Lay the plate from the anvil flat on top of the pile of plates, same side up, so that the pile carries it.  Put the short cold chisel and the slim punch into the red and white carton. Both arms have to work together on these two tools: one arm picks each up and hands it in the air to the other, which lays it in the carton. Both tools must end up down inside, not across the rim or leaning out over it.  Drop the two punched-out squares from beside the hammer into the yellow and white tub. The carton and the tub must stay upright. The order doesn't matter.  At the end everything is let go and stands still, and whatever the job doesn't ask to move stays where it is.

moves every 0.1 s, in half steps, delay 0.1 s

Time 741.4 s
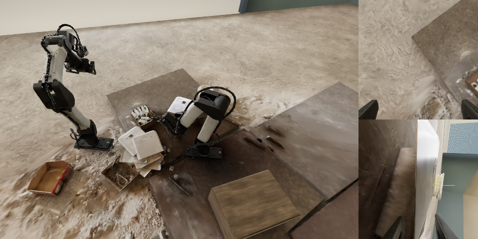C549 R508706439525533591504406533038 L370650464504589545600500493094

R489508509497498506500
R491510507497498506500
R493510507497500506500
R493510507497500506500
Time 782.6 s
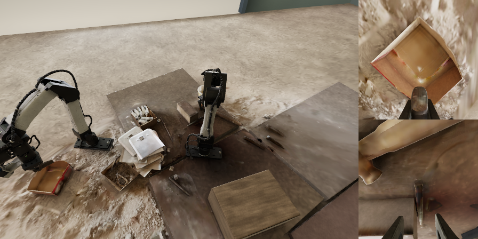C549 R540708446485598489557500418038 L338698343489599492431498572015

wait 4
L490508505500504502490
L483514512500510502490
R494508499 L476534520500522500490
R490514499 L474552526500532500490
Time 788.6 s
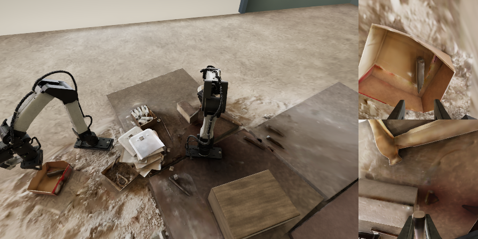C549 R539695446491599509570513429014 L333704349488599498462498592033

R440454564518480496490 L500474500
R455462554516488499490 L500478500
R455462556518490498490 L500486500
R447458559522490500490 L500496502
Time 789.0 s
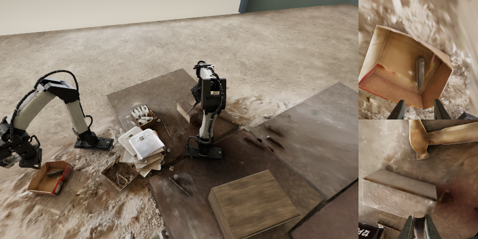C549 R531692452490599512577515438014 L333702349487599497462498592033

R430454571524486500490
R444456563522490502490
R444456563524492504490
R437456562524492504490
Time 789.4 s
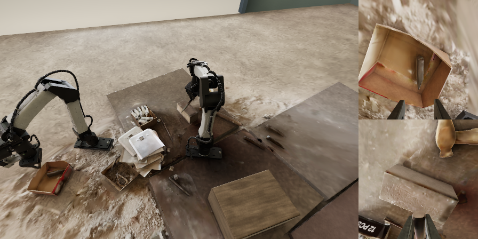C549 R521691457490598514582516446014 L333701349488599497462498592033

R420452566527488506490
R433454558525490506490
R435454556527492506490
R429454553525492508490
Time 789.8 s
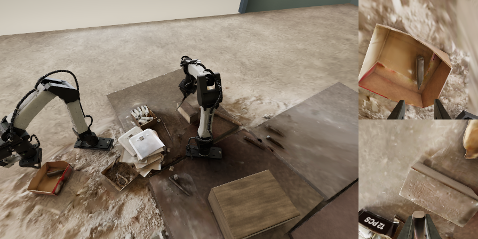C549 R511689462487598517586519453014 L333701349488599497462498592033

R411452556527488508490
R426454551525492508490
R426452549525492510490
R422450545525492510490
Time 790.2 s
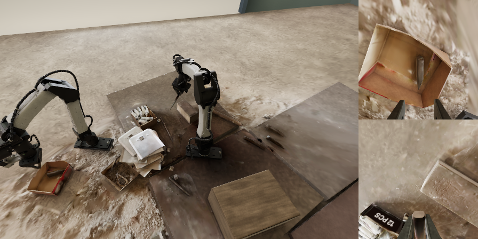C549 R501688465485597520589522460014 L333701349488599497462498592033

R406448547527490512490
R419452542525492512490
R421452537525494514490
R417448538525494514490
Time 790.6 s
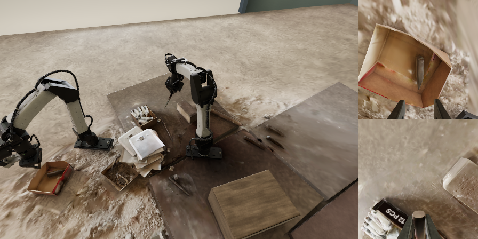C549 R490687467482596522591525467014 L333701349488599497462498592033

R401446539526490516490
R413446536523492514490
R414448530524492516490
R414448524524492516490
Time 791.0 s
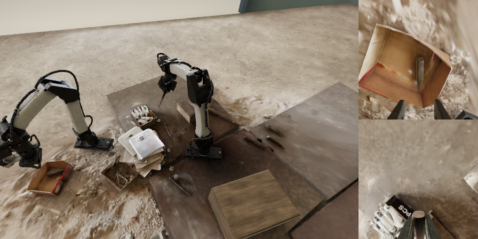C549 R478686468478594525592528474014 L333701349488599497462498592033

R398444521524490518490
R412446524524492518490
R412446522522494518490
R411446518522494518490
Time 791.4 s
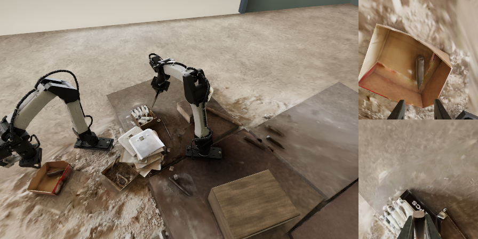C549 R467685466474593526593532482014 L333701349488599497462498592033

R397442514522492520490
R411444512522492520490
R411444510520492520490
R408442508520494522490
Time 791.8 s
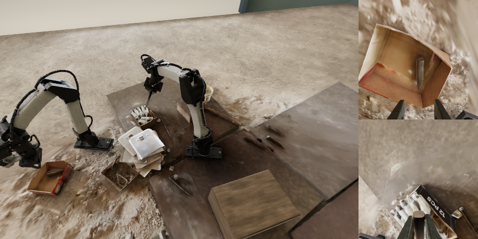C549 R456685464469592526593534488014 L333701349488599497462498592033

R396442506520492524490
R410444502520492522490
R409442498520492522490
R407440498518492524490
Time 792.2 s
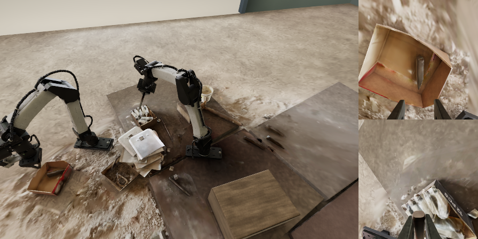C549 R446684461465590526593538494014 L333701349488599497462498592033

R393436494520492526490
R409440498518494524490
R415440496518494524490
R424440499516496525490
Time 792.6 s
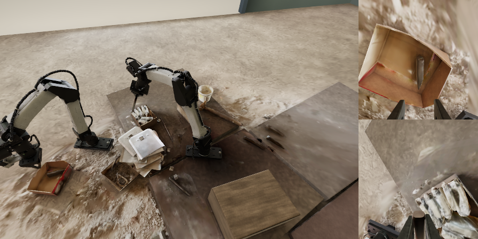C549 R435683456460588525591541501014 L333701349488599497462498592033

R424438501516496525490
R426438499516496525490
R432440500516498523490
R442440505514498523490
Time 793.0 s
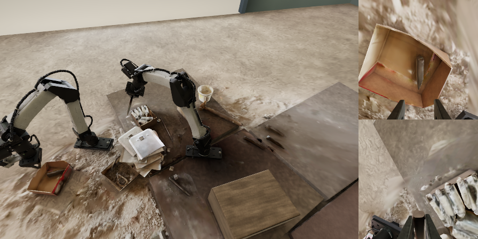C549 R429683452457587525590543505014 L333701349488599497462498592033

R447440509514500523490
R449440511514500523490
R449440509514500523490
R446440507514500523490
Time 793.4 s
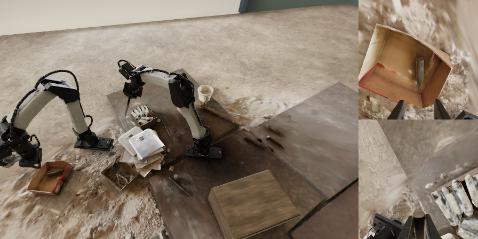C549 R426683451456586525590544506014 L333701349488599497462498592033

R446440507514500523490
R451440511514500523490
R457442514514500521490
R461442518514502521490
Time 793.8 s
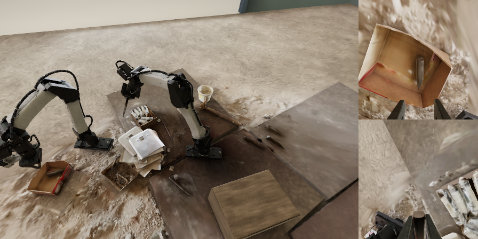C549 R424682449455586524589545507014 L333701349488599497462498592033

R464442519514502521490
R463442517514502521490
R463442517514502521490
R467448515512502519490
R479464510509500513490
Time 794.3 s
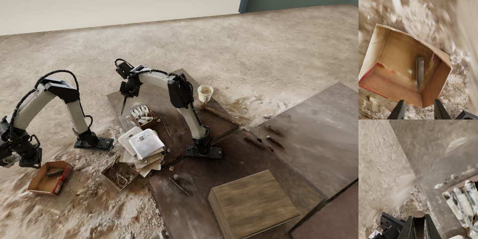C549 R422680450452584526588548508014 L333701349488599497462498592033

R490482505505500506490
R498492502
R500494500
hold
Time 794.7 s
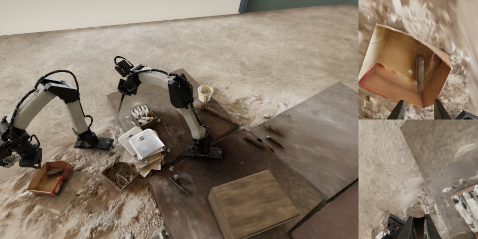C549 R419675452448580530585552510014 L333701349488599497462498592033

hold
R504504498
R504504498
R504504498
R504504498
R504504498
R504504498
R504504498
R502504498
R502504498
R502504498
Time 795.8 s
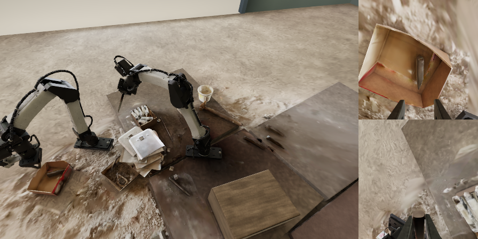C549 R418675452447580530585552510014 L333701349488599497462498592033

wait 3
L498500502
L491498511502506502500
L480498524502512504500
L466496543505520508500
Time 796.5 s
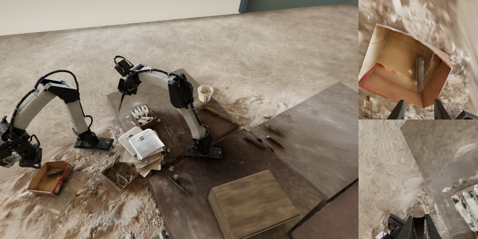C549 R419675452448580530585552510014 L333701349488599497462498592033

L452494567509528511500
L446492587513534515500
L443490606516538517500
L447486625520544518500
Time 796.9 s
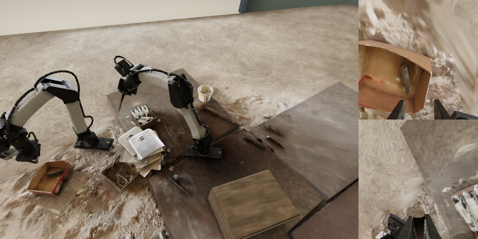C549 R419675452448580530585552510014 L325701358485599502477494597033

L457484645522548518500
L471484661528552516500
L486484676531554513500
L505484686535558511500
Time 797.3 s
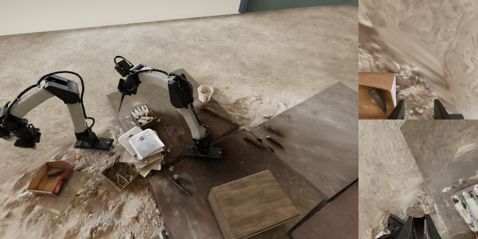C549 R419675452448580530585552510014 L316698378479597515506486599033

L530482694537562507500
L554480696540564502500
L578476692542566498500
L603476683542568494500
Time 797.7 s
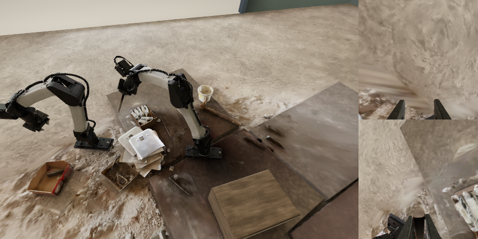C549 R419675452448580530585552510014 L315696404481593533538476590033

L626474671541568488500
L647470657541570484500
L663468636540570478500
L677468612538570474500
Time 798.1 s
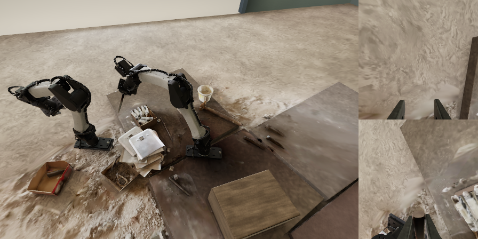C549 R419675452448580530585552510014 L332692435503585553572461558033

L689466587535570471500
L695466562531568469500
L692464539529566467500
L688464515525564464500
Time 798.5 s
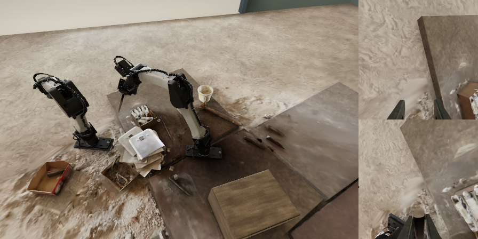C549 R419675452448580530585552510014 L358687451533575558584449519033

L678464494521562464500
L669464476517560462500
L655466462513556463500
L640466449509552465500
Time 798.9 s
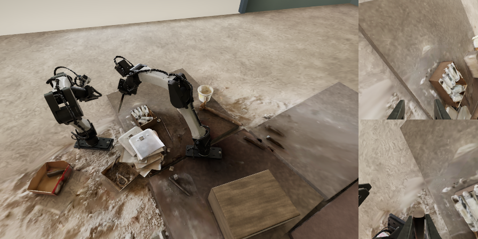C549 R419675452448580530585552510014 L384682452560564548578439484033

L623470442505548467500
L607472440503542468500
L591476439499536470500
L573480443498530474500
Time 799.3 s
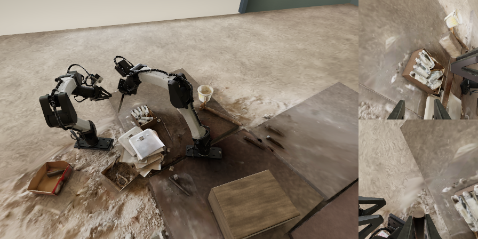C549 R419675452448580530585552510014 L401679447577555533564433463033

L556482451498524478500
L541486460496516480500
L527492467497510484500
L520494472495506486500
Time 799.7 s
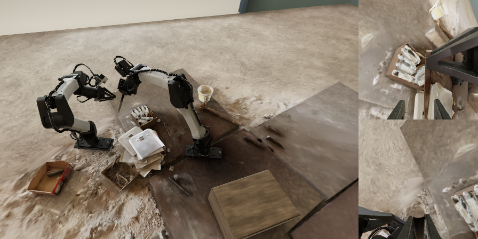C549 R419675452448580530585552510014 L408677443583550525556430456033

L516496474495504488500
L516496474495504488500
L516496474497504488500
L516496476497504488500
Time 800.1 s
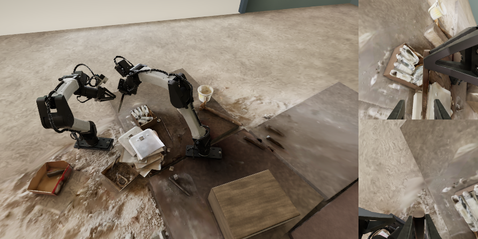C549 R419675452448580530585552510014 L408676442583549524555429456033

L512496481497504490500
L507496489497502492500
L503500494
hold
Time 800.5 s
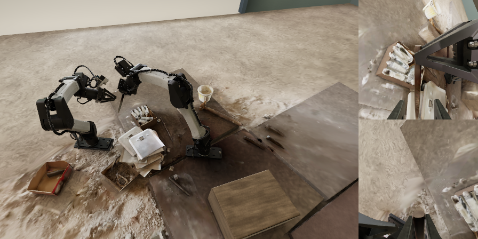C549 R419675452448580530585552510014 L410676440586546522551426456033

hold
hold
hold
L504504504
L511508507
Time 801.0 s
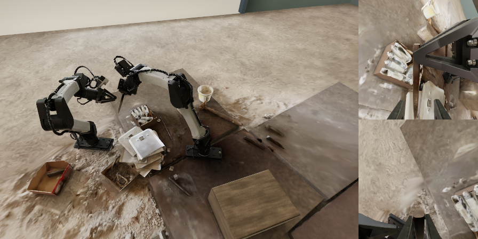C549 R419675452448580530585552510014 L410676439586545522550425457033

L525518514
L532522523
L523518528506496503500
L515512537509492505500
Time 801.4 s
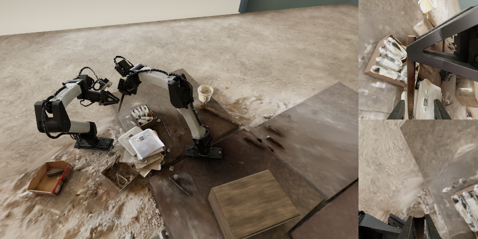C549 R419675452448580530585552510014 L415679437588544517547422458033

L512510541509490507500
L515512537509492507500
L513512535511492507500
L505508534513492507500
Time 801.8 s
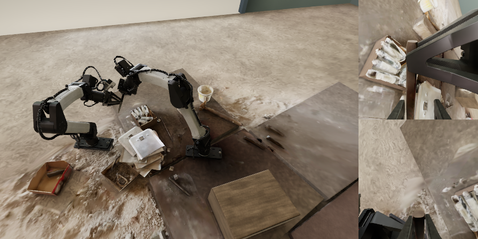C549 R419675452448580530585552510014 L419681438588544516547422459033

L505506534513490507500
L507504533513492507500
L507504530513492507500
L501502530513492507500
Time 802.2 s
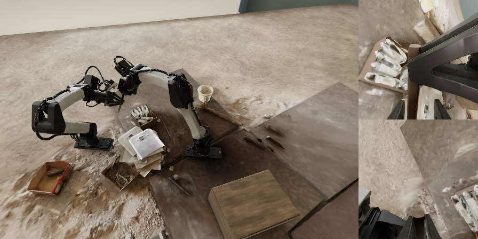C549 R419675452448580530585552510014 L421682439588544516547422459033

L497502528513492507500
L494498527513492507500
L492498525513494507500
L490498523511494507492
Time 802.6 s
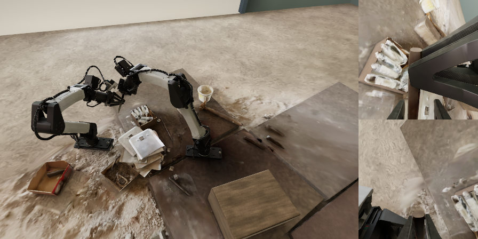C549 R419675452448580530585552510014 L421682440588545517548422459033

L490496521511494505492
L492494519511496505470
L494494517511496505474
L497488514510500501491
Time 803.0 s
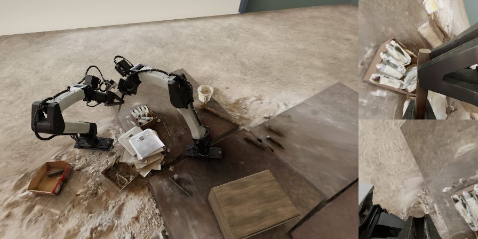C549 R419675451448580529585552510014 L420683440586547519550424459010

L497490514506496501492
L497490514506496501492
L497490514506496501492
L497490514506496501492
L497490514506498501492
L497490514506498501492
L497490514506498501492
L497492512
R502502498 L499492510
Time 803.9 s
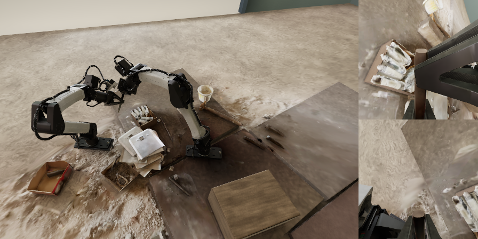C549 R418675452447580530585552510014 L420683441586547519551425457009

R502504496 L499494508
R504506496 L501494506
R503506494 L501494506
R503506494 L500494504
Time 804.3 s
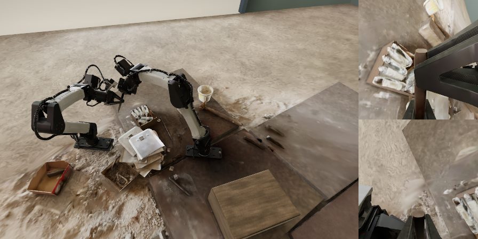C549 R418674453447579531585552510014 L420683441586547520551426457009

R503506494 L500496504
R503506494 L500496502
R505506493 L500496502
R505506493498500498517 L500496502
R503506494498500498517 L500496502
R505506493498500498514
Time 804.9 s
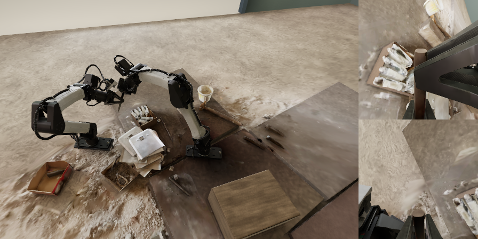C549 R418675452447579531585552510022 L420682443586547522551426456009

R506504499 L503510488
R507502505 L504518482490504499492
R507500505 L504518482490504499492
R510494503 L504516482492504499492
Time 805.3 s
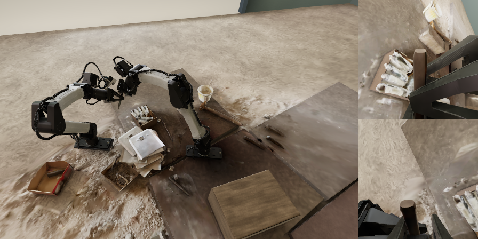C549 R418675451448580530585552510030 L419680444586546524551427454009

R512488501 L503516484492502499492
R523464492 L503512486494502499492
R535442487 L501508490
R552412477 L501504492
